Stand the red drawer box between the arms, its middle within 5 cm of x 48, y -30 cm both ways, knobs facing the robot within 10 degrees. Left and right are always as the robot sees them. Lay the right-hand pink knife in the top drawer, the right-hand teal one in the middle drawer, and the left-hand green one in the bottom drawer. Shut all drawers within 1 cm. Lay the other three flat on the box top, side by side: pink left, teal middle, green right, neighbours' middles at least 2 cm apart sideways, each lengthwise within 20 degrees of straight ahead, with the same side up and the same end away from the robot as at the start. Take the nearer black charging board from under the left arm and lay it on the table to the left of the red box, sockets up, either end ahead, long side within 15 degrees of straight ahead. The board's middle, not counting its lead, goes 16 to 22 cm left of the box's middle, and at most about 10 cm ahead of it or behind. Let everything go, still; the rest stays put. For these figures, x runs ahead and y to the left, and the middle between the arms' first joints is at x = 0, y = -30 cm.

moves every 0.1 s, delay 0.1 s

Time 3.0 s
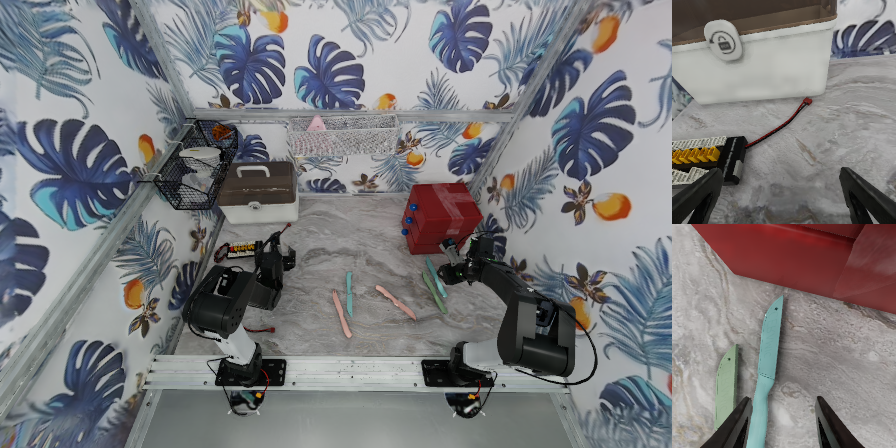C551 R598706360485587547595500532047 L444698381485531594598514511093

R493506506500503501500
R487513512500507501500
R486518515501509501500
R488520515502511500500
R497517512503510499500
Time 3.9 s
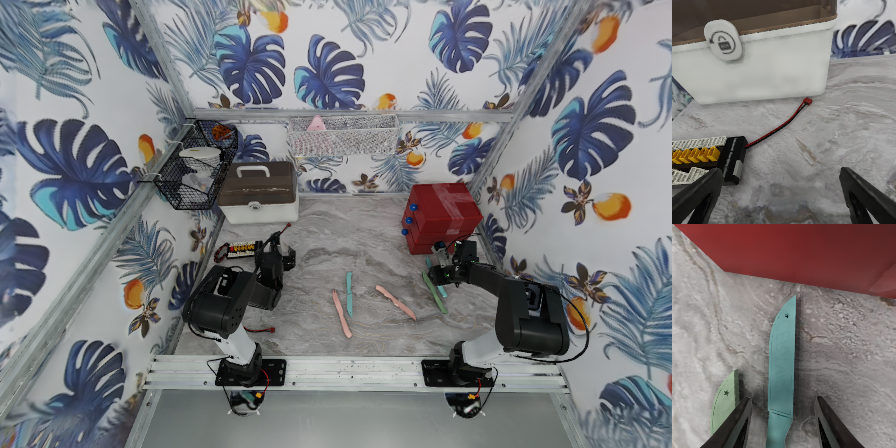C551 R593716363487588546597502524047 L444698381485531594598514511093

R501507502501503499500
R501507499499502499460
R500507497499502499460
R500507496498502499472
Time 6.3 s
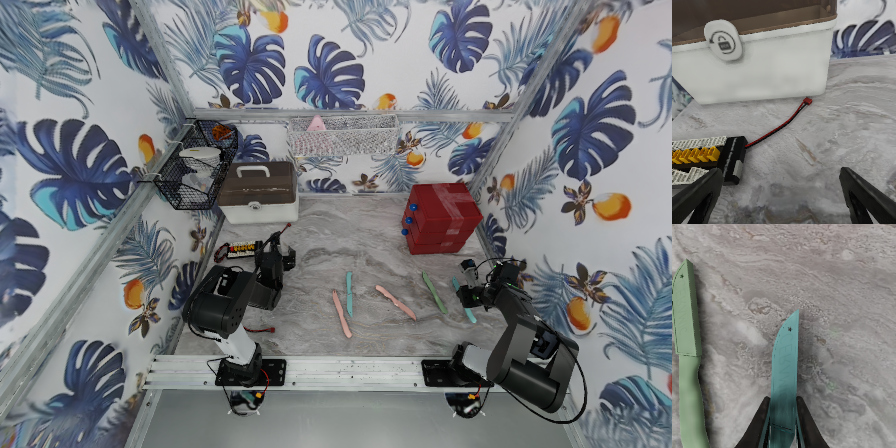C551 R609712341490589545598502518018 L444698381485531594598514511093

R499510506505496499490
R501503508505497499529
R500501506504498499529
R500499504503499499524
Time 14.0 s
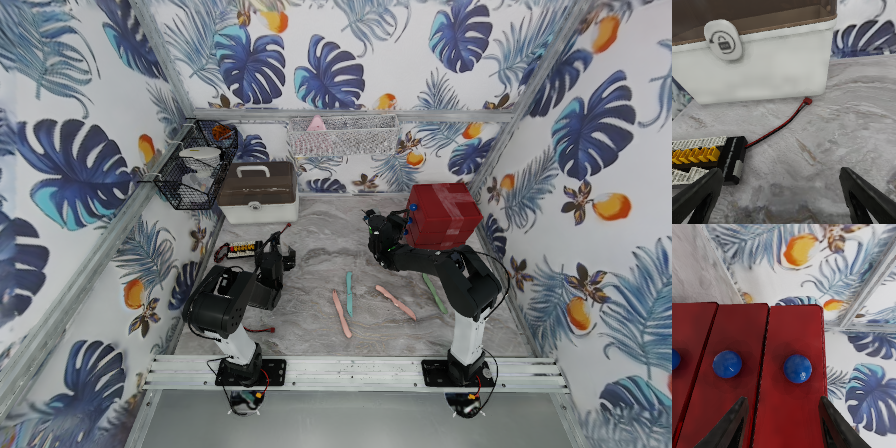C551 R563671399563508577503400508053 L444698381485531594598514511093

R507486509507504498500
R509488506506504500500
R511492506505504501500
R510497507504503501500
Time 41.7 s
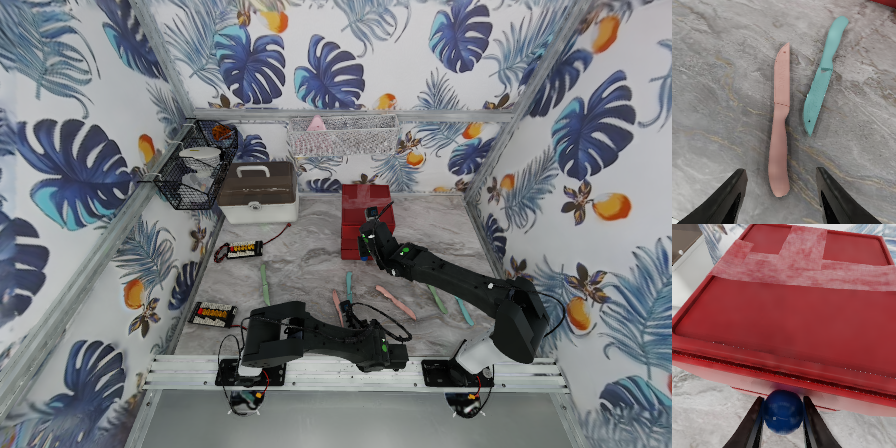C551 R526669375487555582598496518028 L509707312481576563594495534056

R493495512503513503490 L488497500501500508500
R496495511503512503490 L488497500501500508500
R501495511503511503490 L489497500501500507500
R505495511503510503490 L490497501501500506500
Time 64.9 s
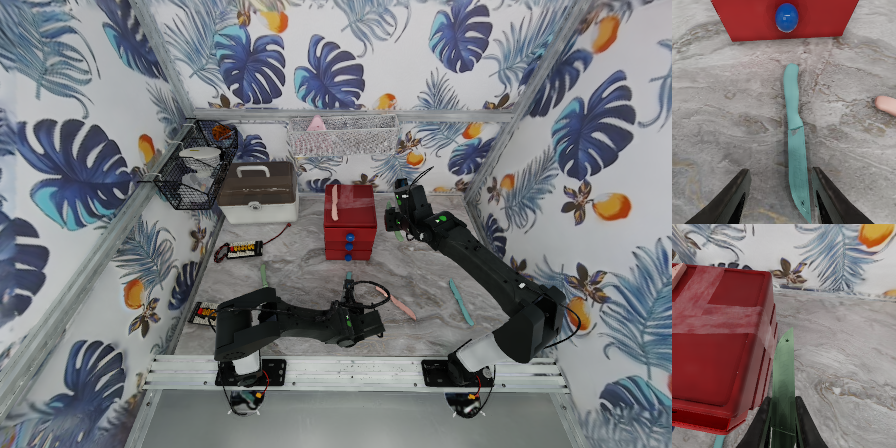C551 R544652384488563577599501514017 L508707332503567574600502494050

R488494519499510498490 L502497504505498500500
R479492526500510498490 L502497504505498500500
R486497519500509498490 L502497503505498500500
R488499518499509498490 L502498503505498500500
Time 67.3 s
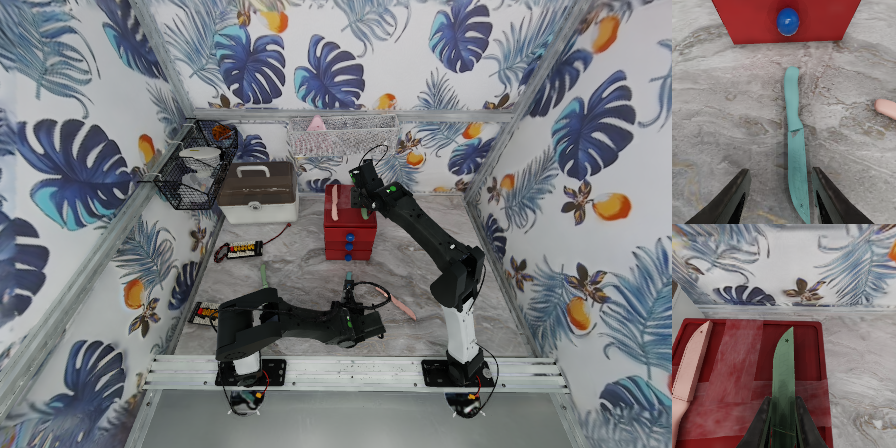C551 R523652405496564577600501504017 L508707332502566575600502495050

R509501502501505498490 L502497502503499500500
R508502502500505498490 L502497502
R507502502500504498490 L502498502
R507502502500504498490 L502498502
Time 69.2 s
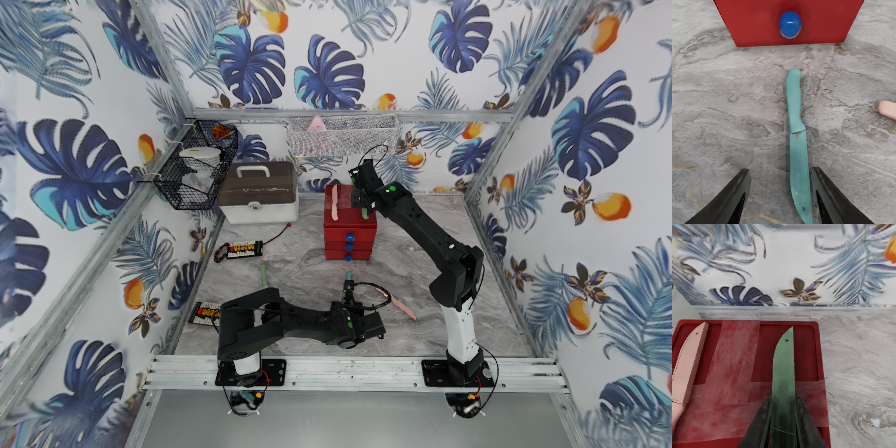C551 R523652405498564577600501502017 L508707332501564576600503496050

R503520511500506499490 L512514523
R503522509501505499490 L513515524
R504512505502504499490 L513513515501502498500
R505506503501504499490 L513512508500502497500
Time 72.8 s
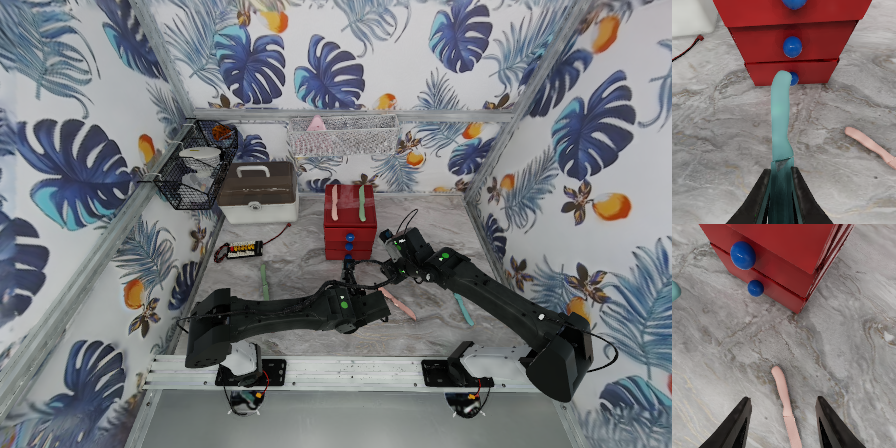C551 R541678349472584547585498553048 L507679333501566575600503495018

R510533482499486500500 L485443495504498498490
R508525485499488500500 L487449497504498497490
R507524487499488500505 L487449503504498498490
R507525487500487500505 L486450510504498499490
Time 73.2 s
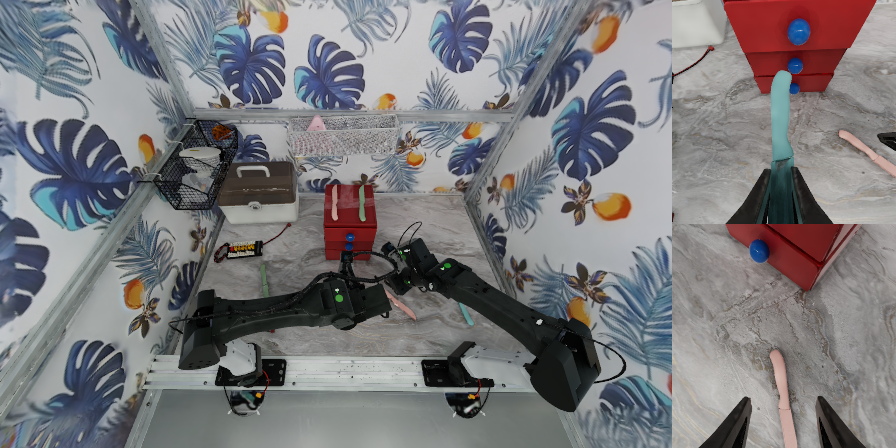C551 R545688344469586541578499562049 L505666332502566575600502496018

R510533482499486500500 L486445514504499499490
R507525485499489500500 L488455512504499499490
R503522490500491501500 L491464519503500500490
R500521495501492502500 L494471527
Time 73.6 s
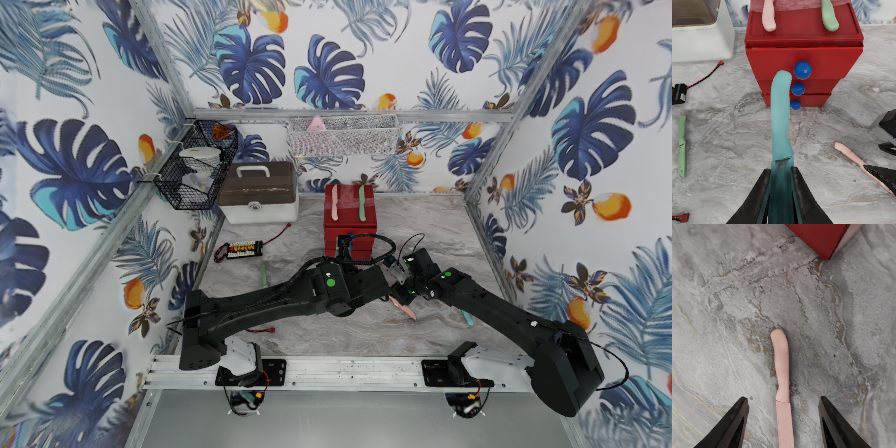C551 R548698340467588535572500570053 L503654335501565576600501497018

R502528494501493501500 L497469537
R502523494500495501500 L501474528
R500514497500496501500 L507481529502503499490
R498504500501498502500 L509486533502503498490
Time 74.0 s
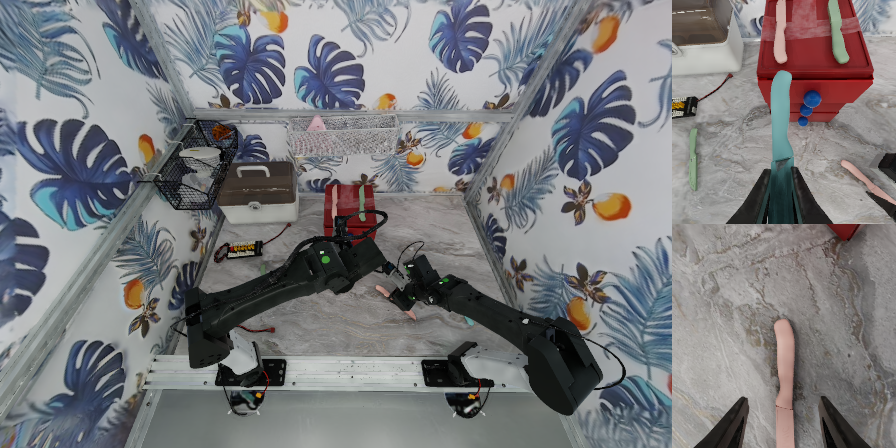C551 R549705338465588533568500573053 L501649345498565576600504500018

L511486542503502497490
R500503497 L511485534504502496490
R501504496 L514485534504503495490
R502504495 L515485536504503495490
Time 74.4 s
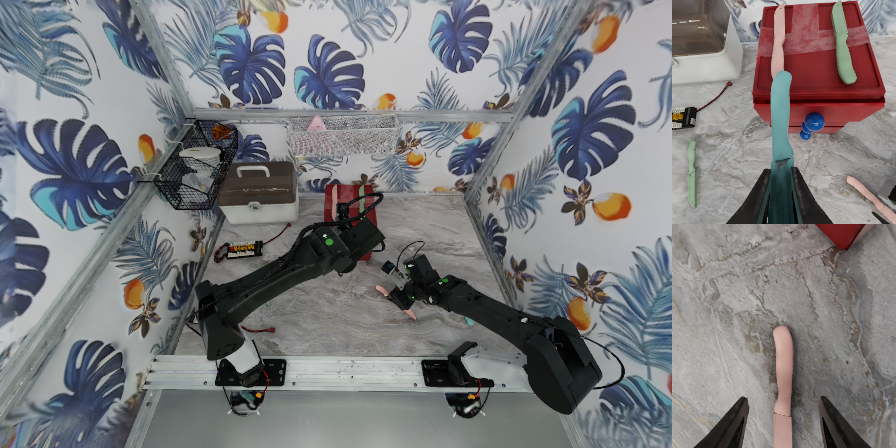C551 R548705339464587535568499573053 L502650356496567574600506500018

R502504495 L515486545504502495490
R502504495 L512487536505502495490
R502504495 L514487535505502495490
R502504495 L515486537505502495490
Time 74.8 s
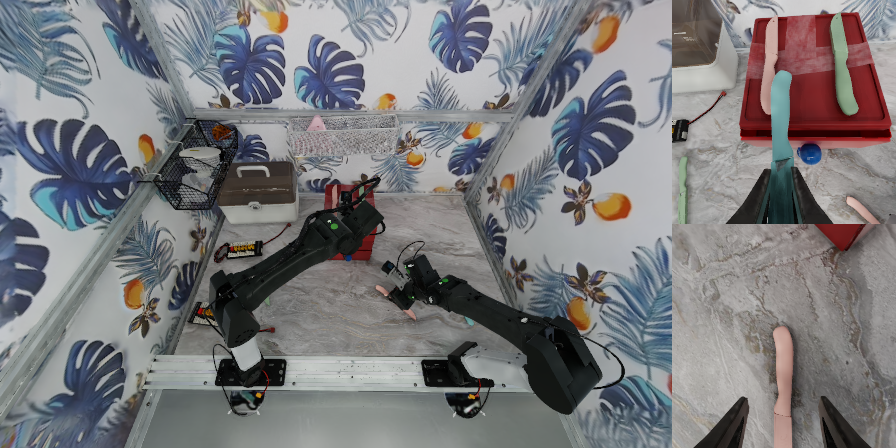C551 R548705339464586535568499574053 L504651367496567574600506500018

R502504495 L516485546505502494490
R501503496 L512486537505501494490
R501501498 L512487536505502495490
L513485534505502495490
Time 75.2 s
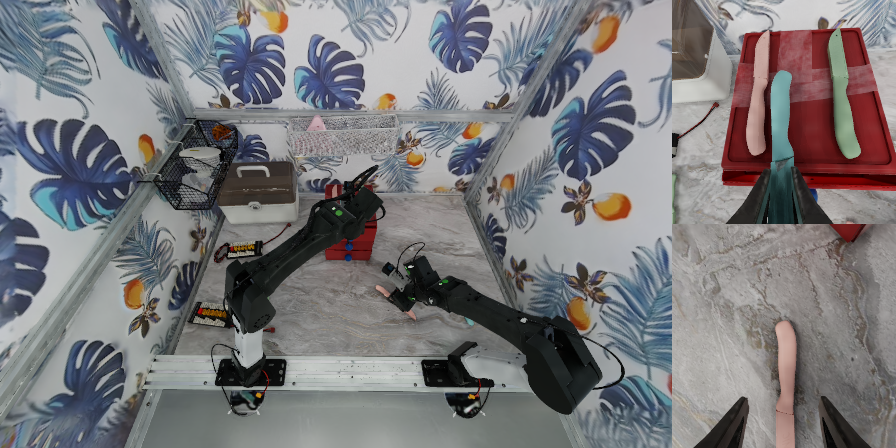C551 R548706338464587533567500574053 L506653378496568573600506500018

L514483538506502495490
L511486535506501495490
L508486524505501496490
L508488518505501496490
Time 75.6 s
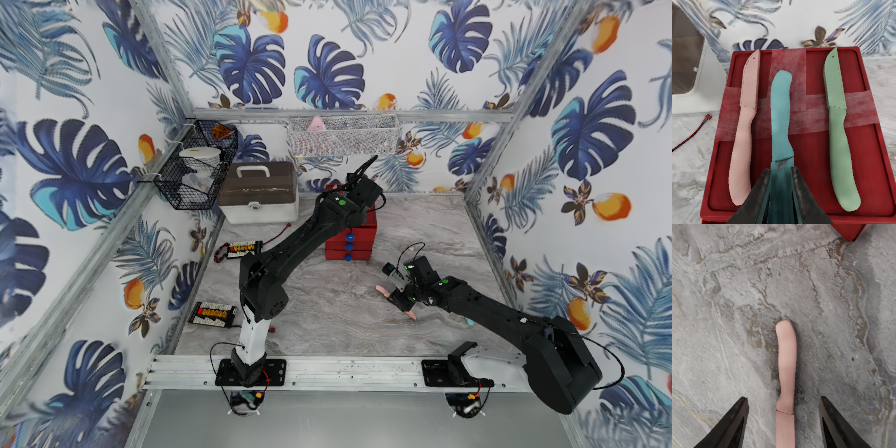C551 R549706338463587533567500574053 L509654389497568573600505499018

L507488516505501495490
L506490516505501496490
L506490516505501495490
L506488515506501495490
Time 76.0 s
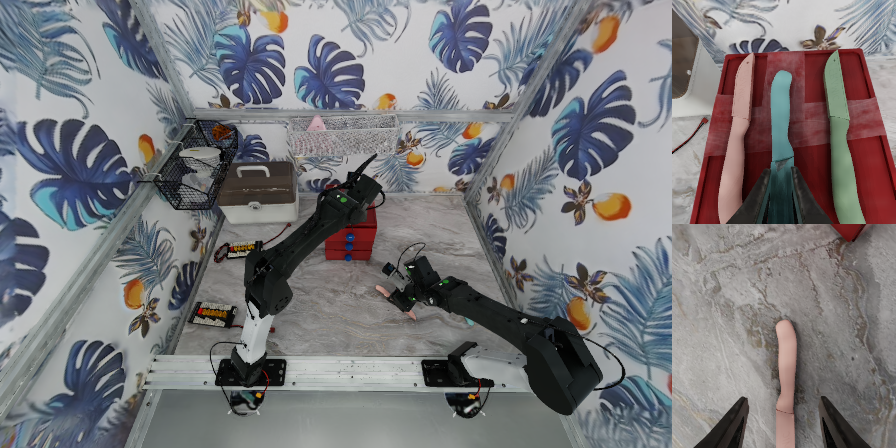C551 R549706338463587533567500574053 L509656393497569573600506498018

L507486514506501495490
L507486515507500495490
L507488515506500495490
L506487513506500495490
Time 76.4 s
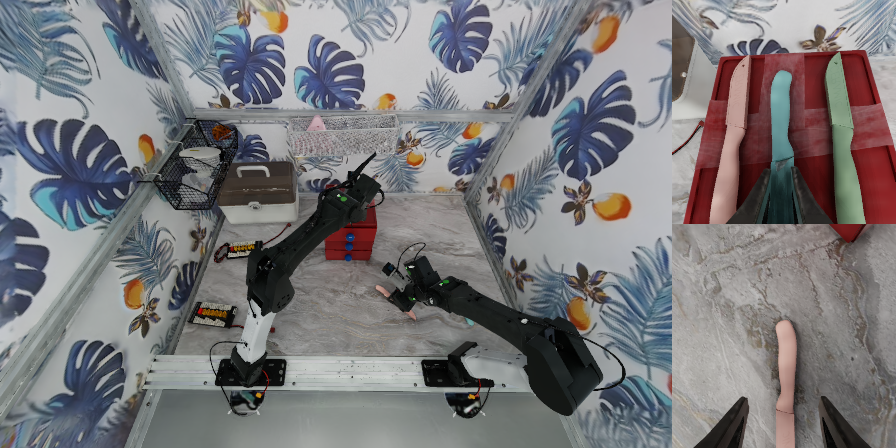C551 R549706338463587533567500574053 L510657395498569573600506498018

L505486510506500496490
L505486508505500496490
L505486507505500496490
L505486507505500496490
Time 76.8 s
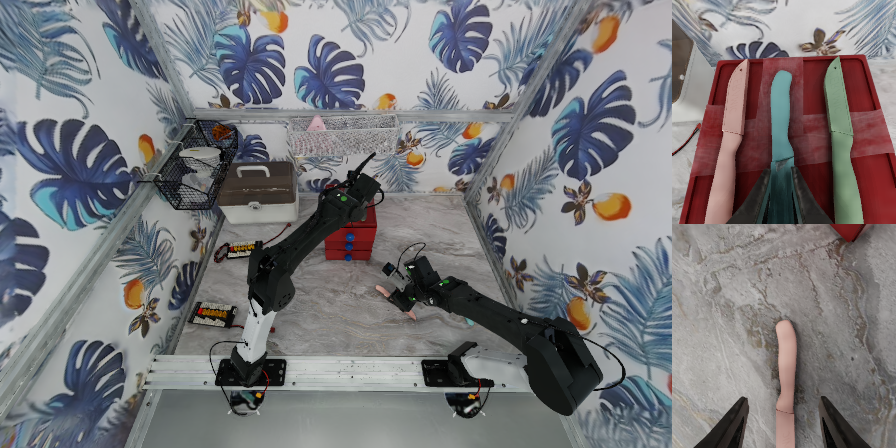C551 R549706338463587533567500574053 L510658396498568573600505498018

L504486506505500496490
L504486506505500496490
L504486506505500496490
L504486506505500496490
L504486506505500496490
L504486505505500496490
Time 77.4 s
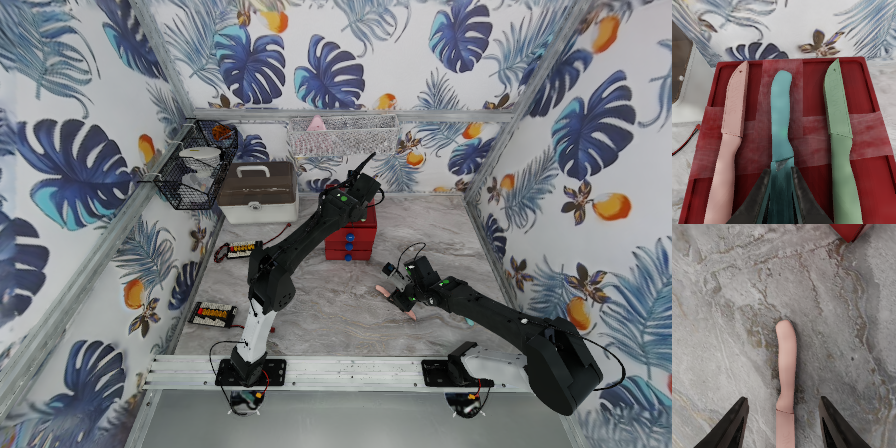C551 R549706338463587533567500574053 L510658397498568574600505498018

L503488504504500497490
L502490503503500498490
L501491502
L501492501
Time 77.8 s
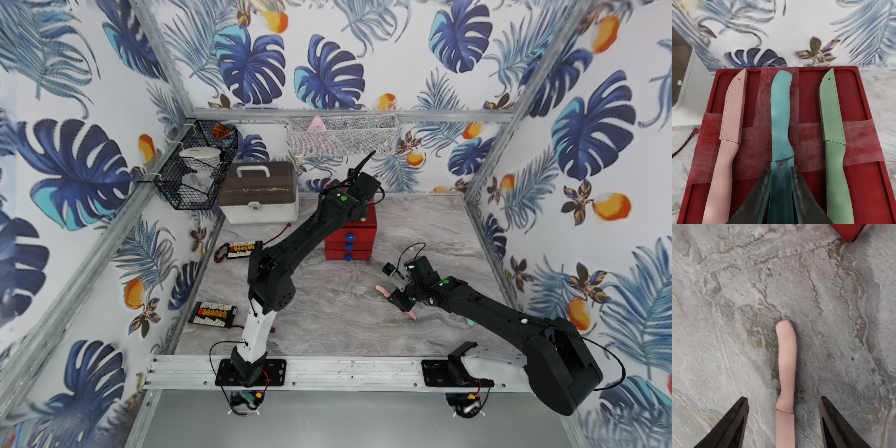C551 R549706338463587533567500574053 L511656398500566575600503498018

L500494501
L500496501
L500496501
L500496501
L500496501
L500496501
L500497501
L500497500
L500497500
L500497500
L500497500
R493509506 L501504501501503499490
R486517513500499500500 L503511502501506499490
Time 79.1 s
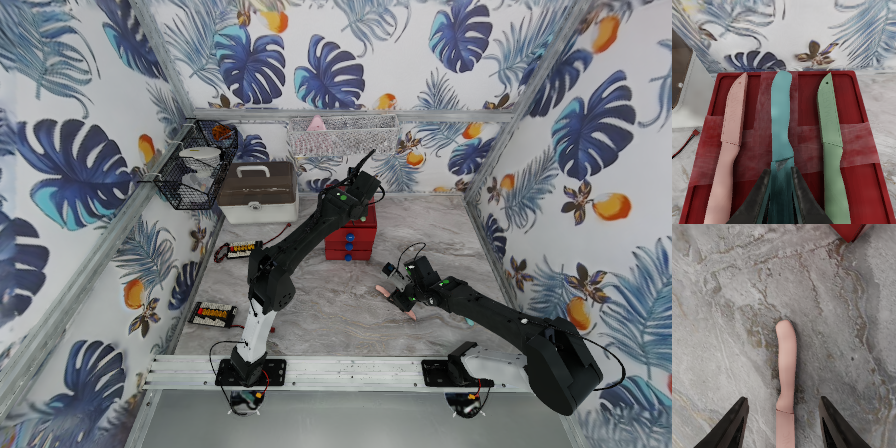C551 R549706338463587533567500574053 L511655398500565576600502498018

R486523513 L502516501500506500490
R489522511 L501507498501504499490
R492516508503499501500 L500503494499503499490
R494515507503500501500 L500503493498503500490
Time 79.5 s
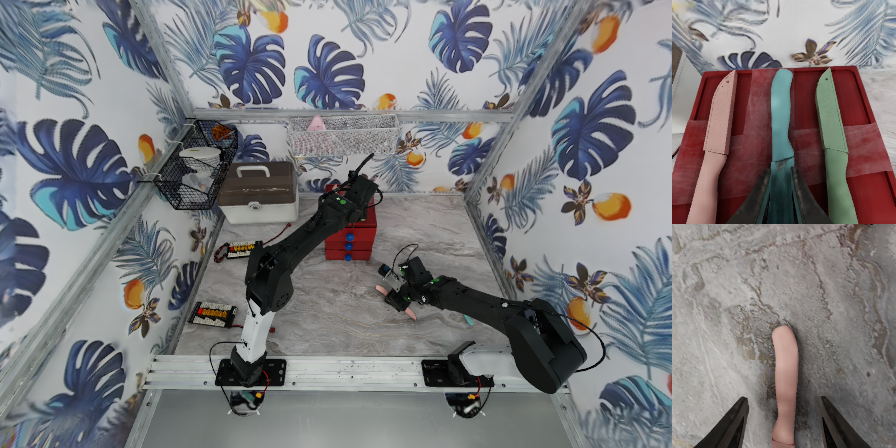C551 R547713340464588531567501574053 L512659400503564577600502495018

R495511505 L499503493498502500523
R495506504 L499503492498502500523
R496503503 L498503492498502500519
R497504502 L498503491497502501500
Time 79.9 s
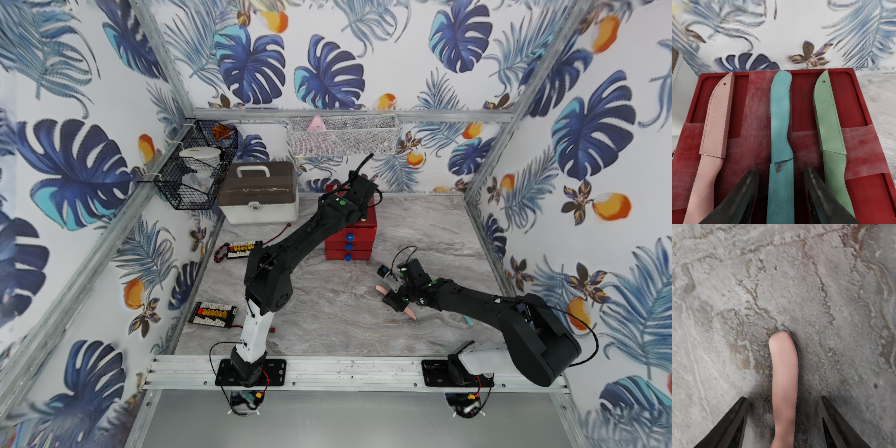C551 R546715341463587533566500575053 L513659401504563578600501494039

R498504501 L497503491497502501500
R498504501 L497503491497501501500
R498504500500500499460 L497503491497501501500
R498504500500500500460 L497503491497501501500
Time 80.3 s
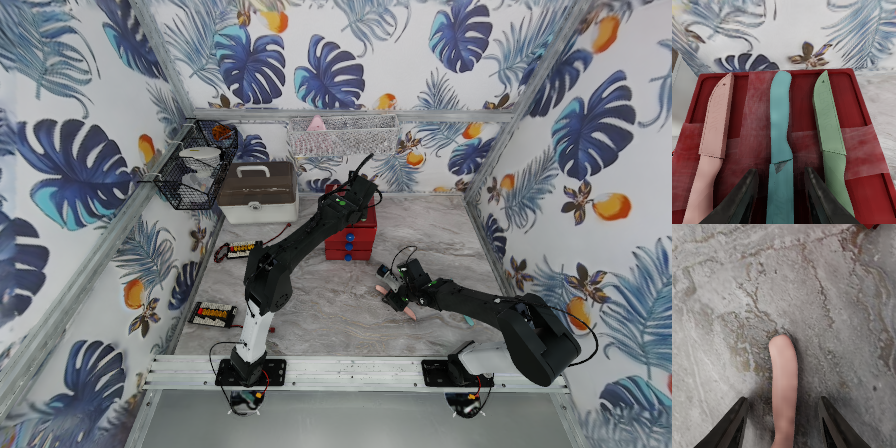C551 R546715342463587533566500575044 L513659401504563578600500494039

R499504500499500499465 L497503491497501501500
R499504500499500499483 L497503491497501501500
R499504500499500499484 L497503491497501501500
R499504500499500499484 L497503492497501501500
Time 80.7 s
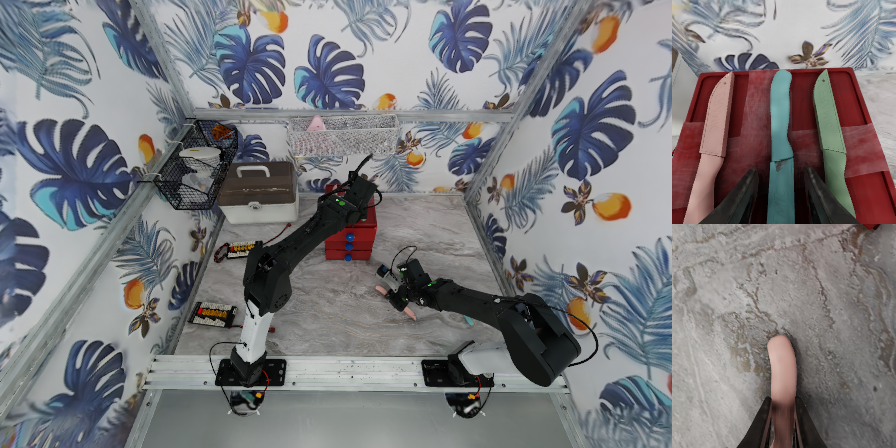C551 R546715342463587533566500575017 L512659400505563578600500494039

R499504500 L498503494497501501500
R499504500 L498490488
R499504500 L498477480
R499504500 L498475480
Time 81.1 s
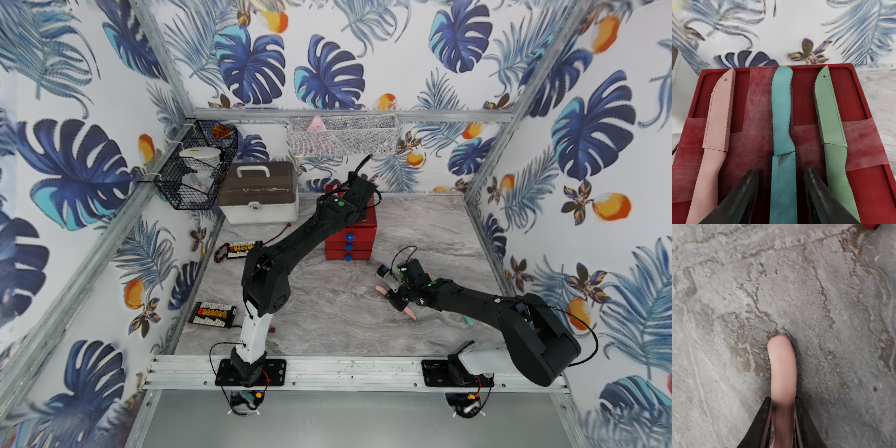C551 R546715342463587533566500575017 L512659399505564576600501493039

R499504500 L498468473503500500500
R499504500 L499464466508500498500
R499504500 L498463464510500498500
R499491500 L497471463513499497505
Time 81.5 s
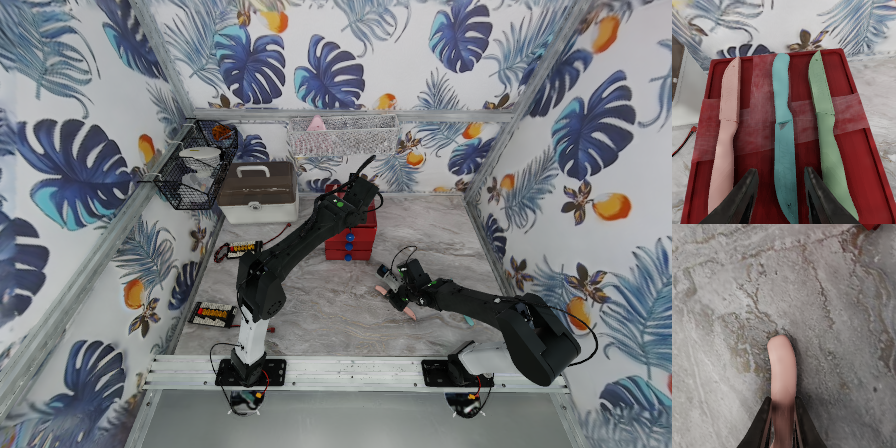C551 R546715342462587533566500575017 L511655390505566575599504490039

R499478500 L497481466516499496505
R499466500 L496492465517498496500
R499454503 L499497469519498494500
R500449504 L501497474521498492500
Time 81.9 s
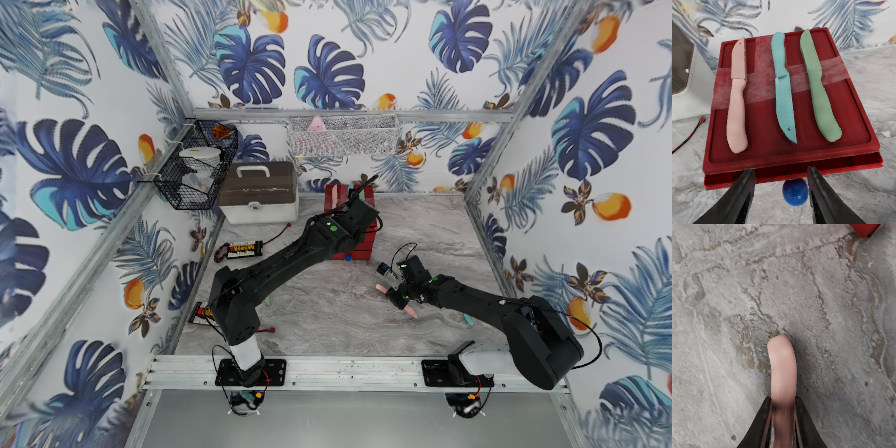C551 R545710342463587532566501575017 L510655374508560579599506486043

R502451502500501499490 L500498476522498491500
R504453501 L502502488522498491506
R505453500 L503505499521498491506
R506451501498501498490 L504508508521498490500
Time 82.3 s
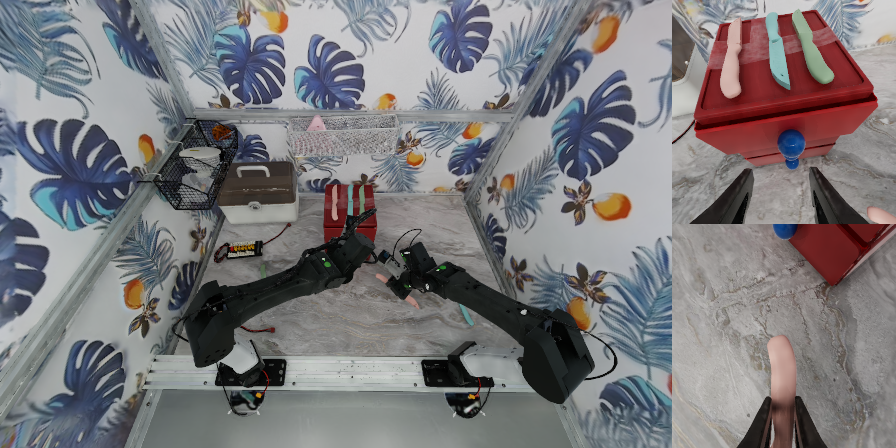C551 R544697344462586534566500575017 L509663364511551585598507483046

R507464499 L504498510517498491500
R507464499 L506488517515498491500
R507463498 L509481525512498491500
R506453501498501499490 L508489529510497493500
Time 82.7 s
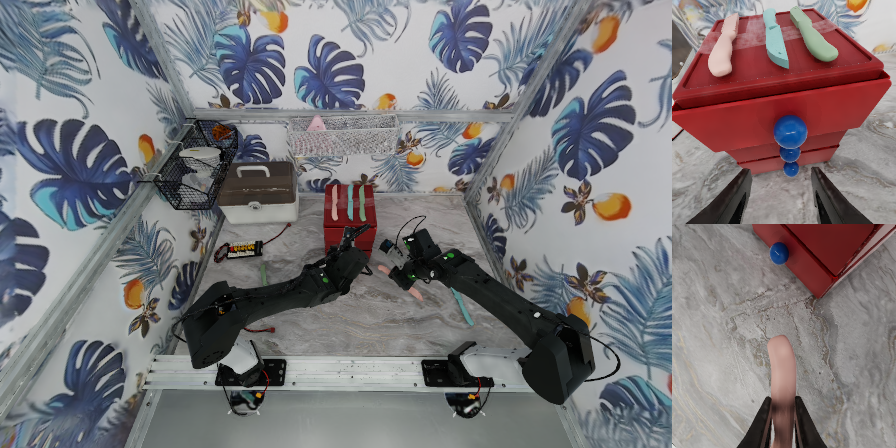C551 R545684346463587533567500574017 L509670365514540591598505482049

R503463501 L506498523506498496500
R504467499 L507497515505499497500
R506469497496500498490 L508491508504500497500
R505462500497500498490 L506491506504500497500
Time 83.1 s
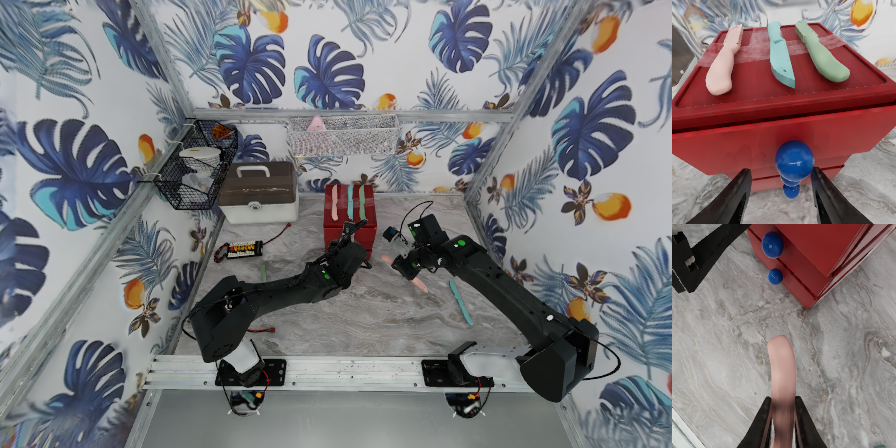C551 R545671348464587534568499573017 L509671370513536592599504485049

R504466500 L505493506503500497500
R504473498 L505493506503500497500
R505479497496500499490 L505494505503499497500
R504479498497500499490 L504494505503499498500
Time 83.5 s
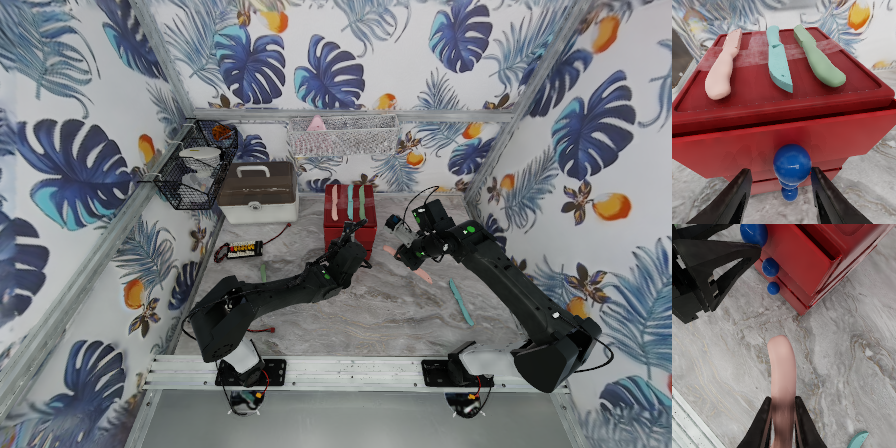C551 R546661349464586535568499573017 L509670370514535593599503484049

R503480498 L504494505503499498500
R503483497 L504494505502499498500
R503486497 L504494505502499498500
R502487499 L504494505502499498500
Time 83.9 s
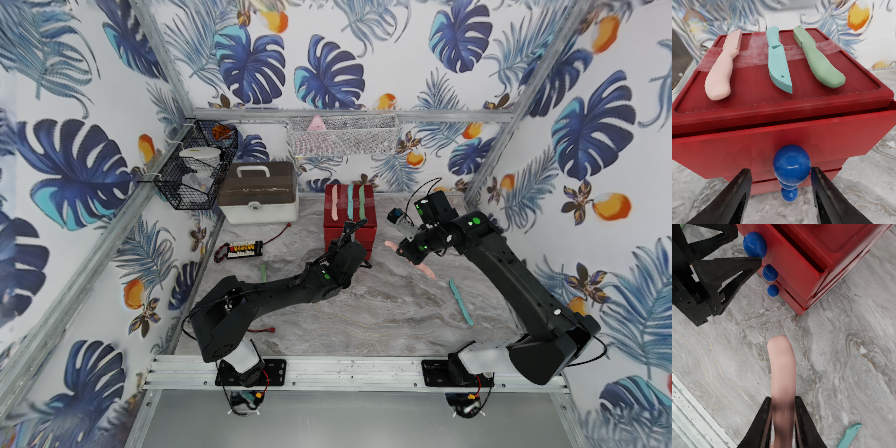C551 R546656350465587534569500573017 L510670371514535593599503484049

R502487499 L504494505502499498500
R501487499 L504495505502499498500
R502487499 L504494505502499498500
R501489499 L503494504502499498500
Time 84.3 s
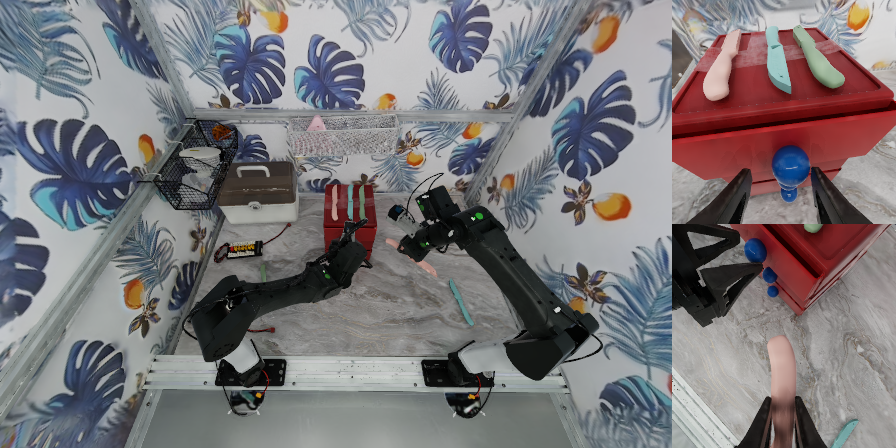C551 R547653350465588533569500573017 L510670371514535593599503484049

R501492499 L502494504503499498500
R501495499 L502494504502499498500
R501496499 L502494504502499498500
R501495499 L502495503
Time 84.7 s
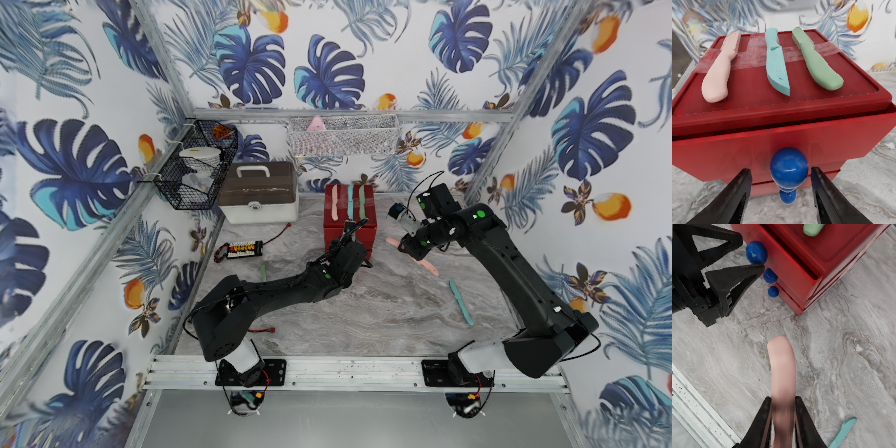C551 R547652350465588533569500573017 L510670371514535593599503484049

R500495499 L502495503
R500495499 L502495503
R500495500 L502495503
R500495500 L502495503
R500495500 L501496503
R500495500 L500497502
R500495500 L499498501
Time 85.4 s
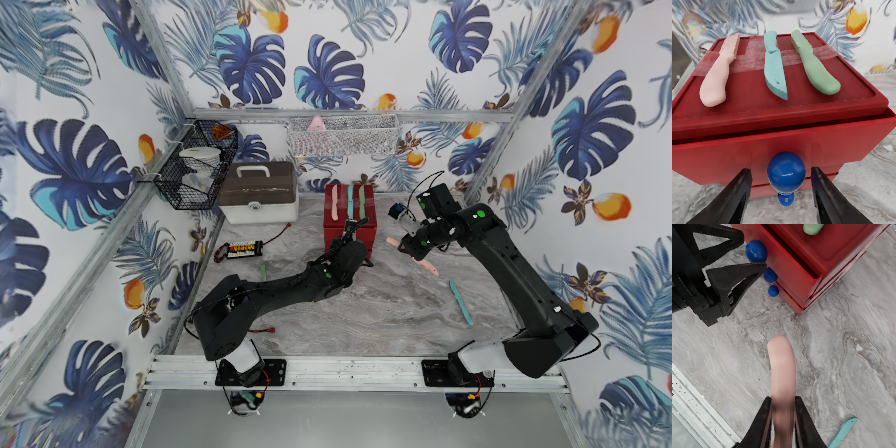C551 R547652350465588533568500573017 L511669371514534593599502484049

R500495500 L499498501
R500497499 L499498501
R500499499 L499499501
hold
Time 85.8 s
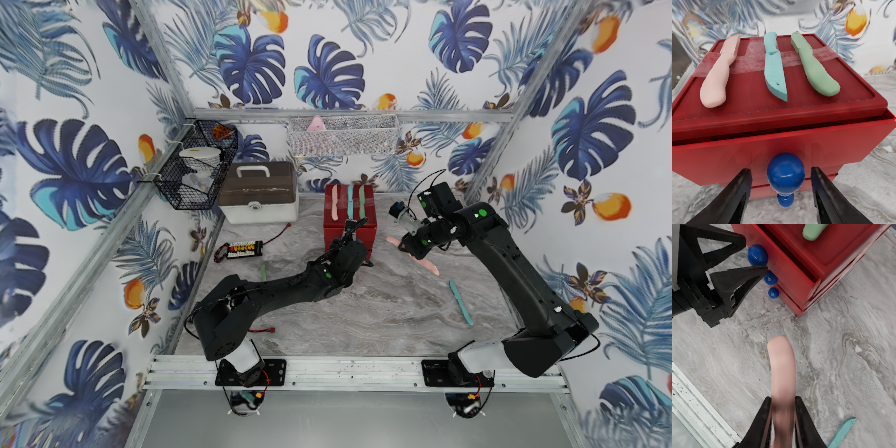C551 R547650350465587533568500573017 L511669371514534593599502484049

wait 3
L500498505
L502498508
L503499511
L502501511
